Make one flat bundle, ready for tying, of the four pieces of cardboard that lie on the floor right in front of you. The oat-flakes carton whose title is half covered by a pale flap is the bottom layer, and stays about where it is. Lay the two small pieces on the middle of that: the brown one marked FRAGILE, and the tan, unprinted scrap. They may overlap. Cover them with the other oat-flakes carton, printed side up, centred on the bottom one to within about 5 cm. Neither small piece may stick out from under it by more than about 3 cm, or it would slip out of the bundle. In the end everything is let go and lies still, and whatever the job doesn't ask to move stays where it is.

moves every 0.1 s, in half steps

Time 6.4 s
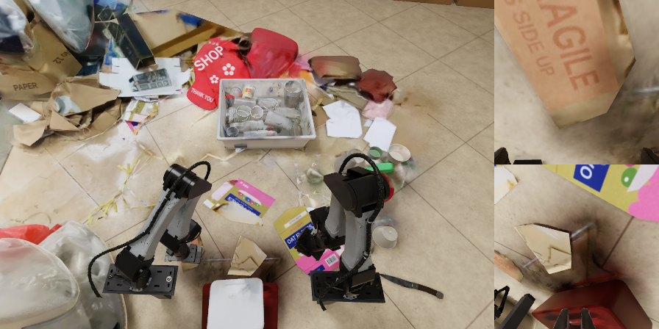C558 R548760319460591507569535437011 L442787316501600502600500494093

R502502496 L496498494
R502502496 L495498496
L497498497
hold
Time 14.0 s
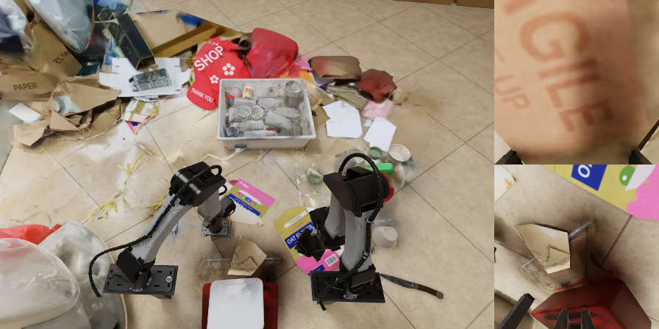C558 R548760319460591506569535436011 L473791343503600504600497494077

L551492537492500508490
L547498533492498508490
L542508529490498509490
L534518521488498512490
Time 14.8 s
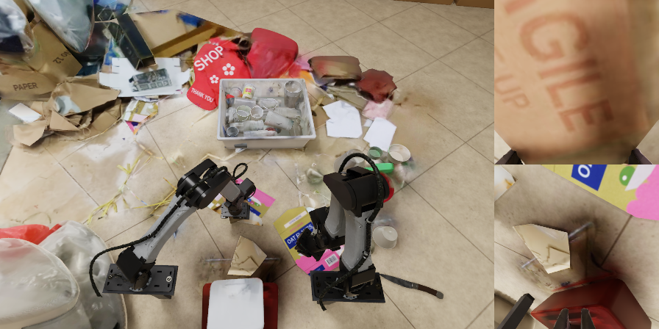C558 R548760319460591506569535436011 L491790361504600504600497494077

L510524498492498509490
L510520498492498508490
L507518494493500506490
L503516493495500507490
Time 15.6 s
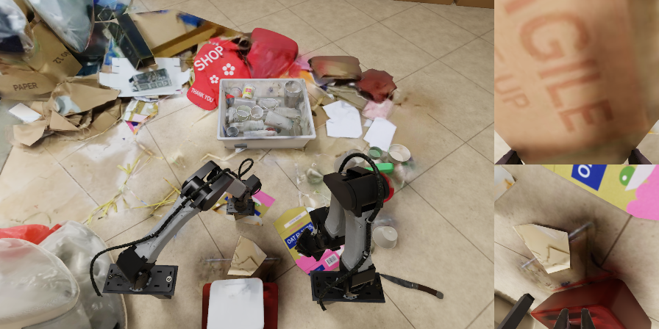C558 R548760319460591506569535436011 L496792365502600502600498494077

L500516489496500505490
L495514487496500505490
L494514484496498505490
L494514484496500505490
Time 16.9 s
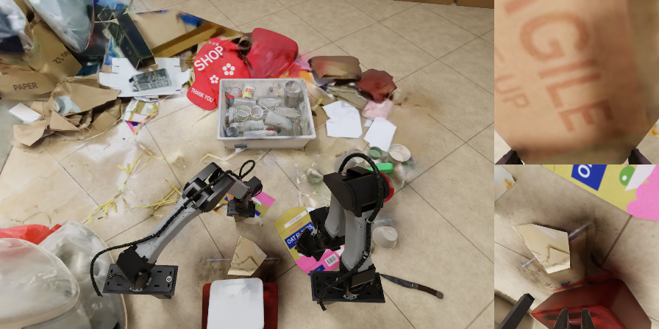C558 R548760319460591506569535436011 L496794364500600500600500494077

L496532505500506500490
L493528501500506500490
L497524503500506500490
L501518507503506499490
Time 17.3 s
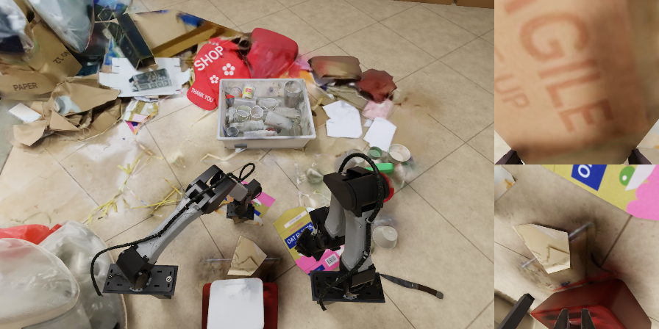C558 R548760319460591506569535436011 L495799363499600499600501493077

L504516511503504497490
L501514509
L499516508
L501514507
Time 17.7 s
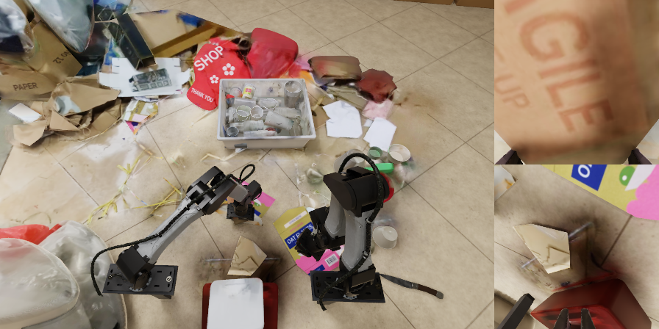C558 R548760319460591506569535436011 L495801363499600498600501493077

L501510507
L503504508
L501502509503504499517
L501502507503504499517
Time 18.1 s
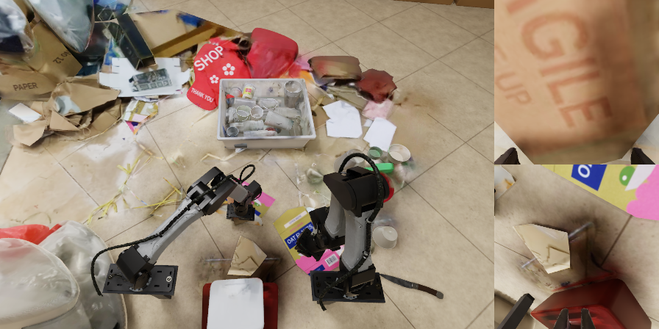C558 R548760319460591506569535436011 L495802363499600499600501493086

L499502506503504499513
L499502506
L498502506
L498502504
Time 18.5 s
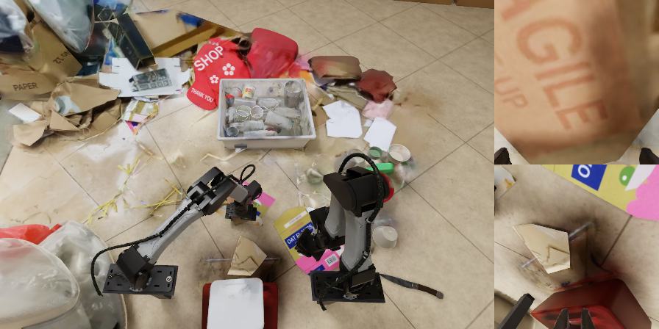C558 R548760319460591506569535436011 L496802363500600499600500491092

hold
hold
hold
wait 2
R479520498 L500478500
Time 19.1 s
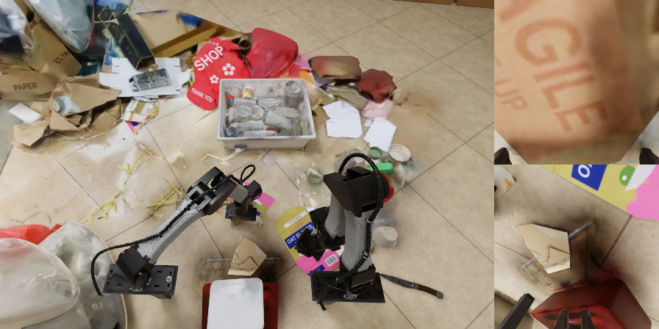C558 R548760319460591506569535436011 L495802363500600500600500490092

R459540495 L500456500
R444552493 L493442475499502497492
R439548515507504503500 L493424460501504494492
R446530534513508506500 L505422469505504489495
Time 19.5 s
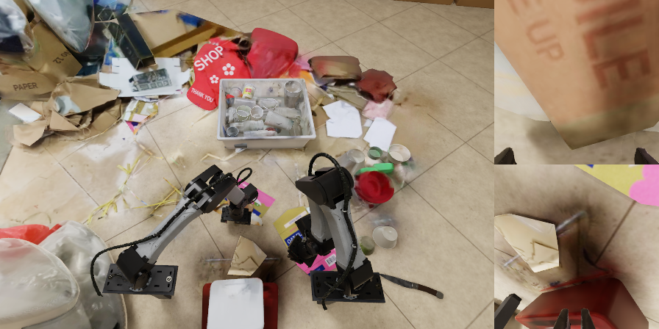C558 R541769314461592500572530438011 L489799356496600496599504490085

R443532532513508506500 L520438469507514475471
R439540520511508505500 L525456458505522463471
R432552510507506503500 L518466443501528457460
R431554509507506503500 L519470436500532454470
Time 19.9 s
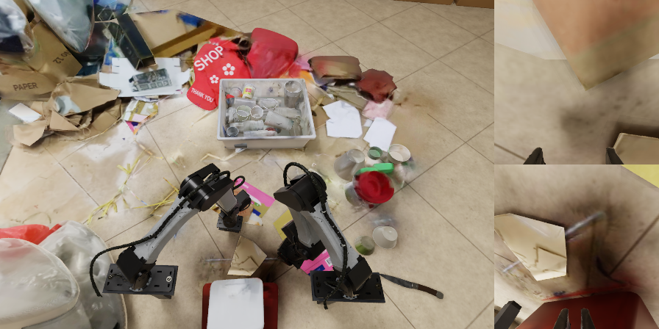C558 R532777314461592502573532439011 L484795345504600494598495481038

R451532518507508505500 L537468470504524460482
R455528518507508505500 L545466480505524459480
R461528509506508502500 L551464487507524457483
R460534507504506502500 L540462478505524459491
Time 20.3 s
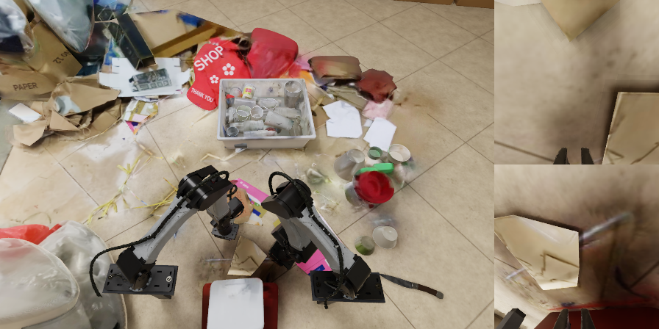C558 R525783315460592504571534439011 L483795338516598492594482471012

R471524503 L535466485503518468500
R478518506 L537468490504516471500
R480516507 L537466494506514472500
R479518504 L531466489503514473500
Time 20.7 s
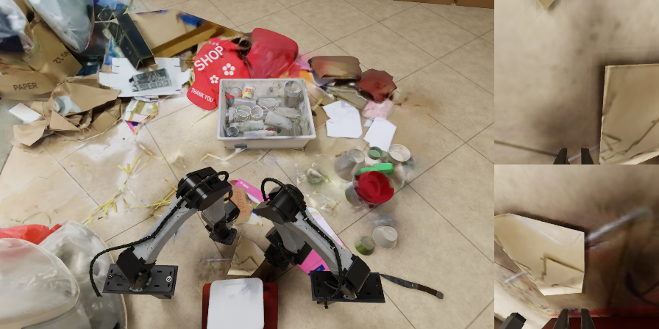C558 R521786315460591505570534438011 L483795333523597490590475465011

R480516502 L529468489501512477500
R484516502 L533468495501512477500
R487514501 L532468496503510477500
R487516499 L529468493502510479500
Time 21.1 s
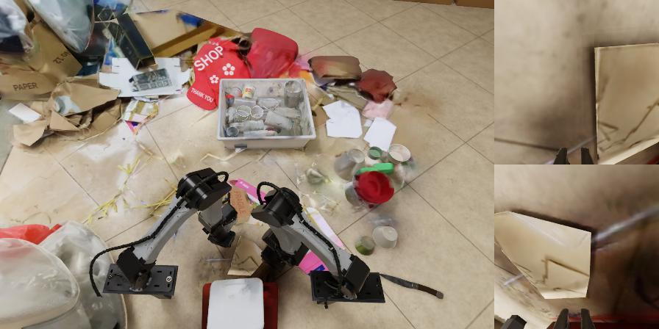C558 R519789315459591505570535438011 L483794330527595488587470461011

R487514499 L527468492502510479500
R491510501 L529468499502508481500
R495506502 L533470505502506481500
R499504502 L532470507503504484500
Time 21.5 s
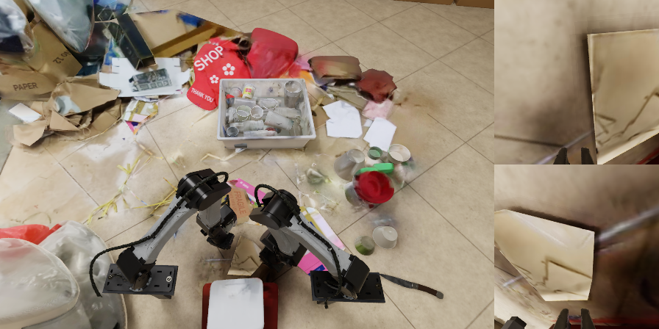C558 R517790315459591505570535437011 L482794329530595487585468459011

R501504503 L529472508502504486500
R502504501 L527472507501502487500
L525472507501502487500
L523476508502502490500
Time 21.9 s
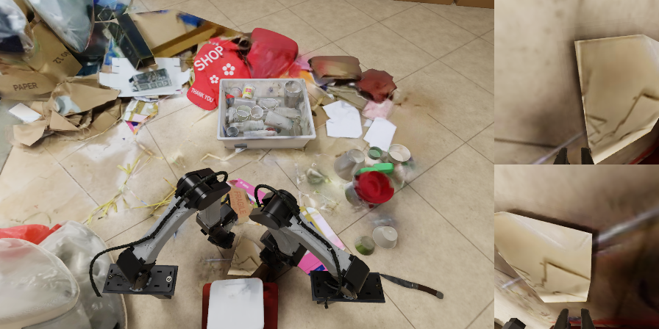C558 R518790315460591506570534437011 L485792330533594488584465458011

L515484504501502494500
R497500503 L506494501
R497500501 L502500496
R497498501 L499502497
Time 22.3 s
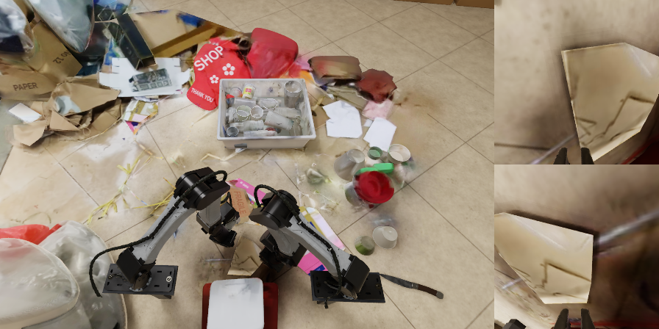C558 R518790315460591506570535437011 L486790330536593488583463458011

hold
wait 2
R497512492 L508514491
R495524482 L520526485500502500500
R496536485 L519540486
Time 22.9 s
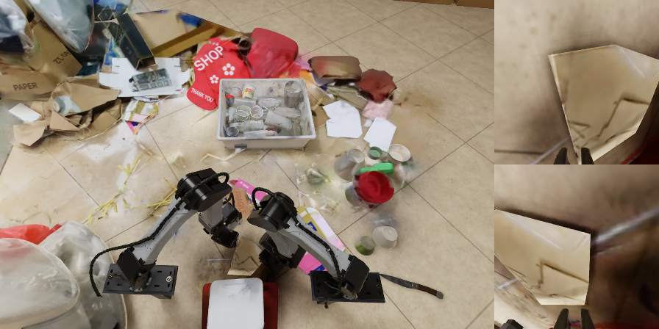C558 R517793313460591505571535438011 L490791330536592488581462455011

R497538492 L504552486
R496526505 L488548488496494505500
R494520508 L484544491498494506500
R495520507 L488538497498494504500
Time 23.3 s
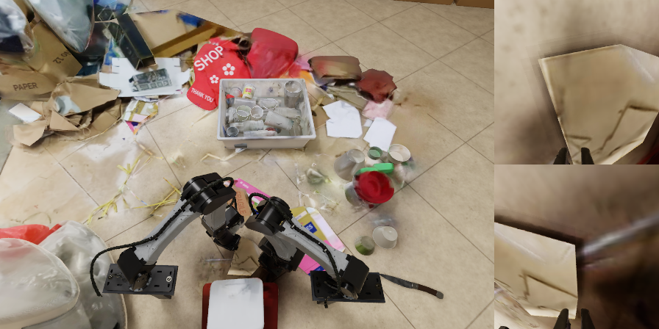C558 R517798313460591506570535438011 L490796328536592487581462455011

R496522505 L490538498
R499518502 L487536494
R502516501 L486534492498496504500
R501516503 L488534493
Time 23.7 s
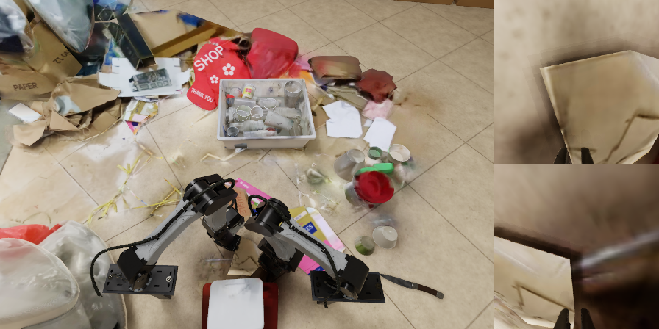C558 R517801313460591506570535438011 L491799329536592487581462455011

R499512502 L488530493
R501510503 L488530493
R499510502 L486530492
R502510501 L486528492
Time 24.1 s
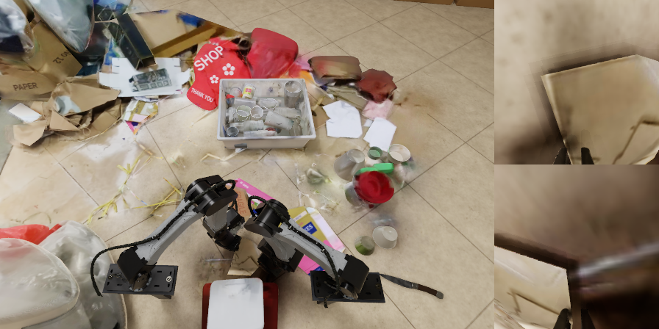C558 R516802313460591506570535438011 L491800329536592487581462455011

R502506501 L486524492
L484520491498496504500
L486518492
L486518492498496504500
L486518492498496504500
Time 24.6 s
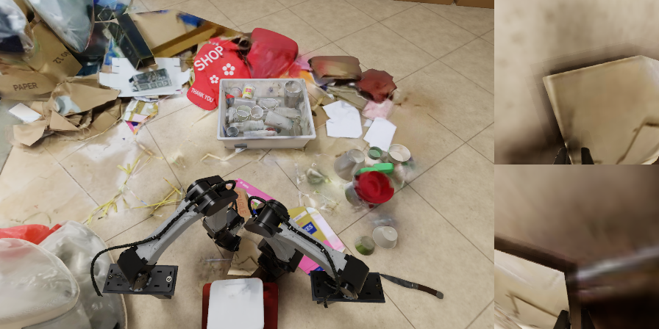C558 R516803313459591506570535438011 L491801329536592487581462455011

L486516492
L491510496
L497504501
hold
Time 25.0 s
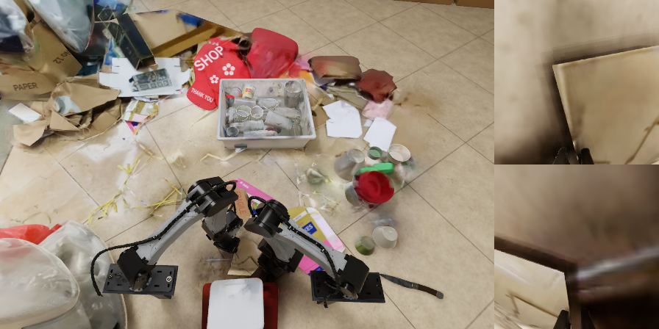C558 R516803313459591506570535438011 L489803327535593487582462456011

hold
hold
R502506501 L497504501
R503508499 L498508499
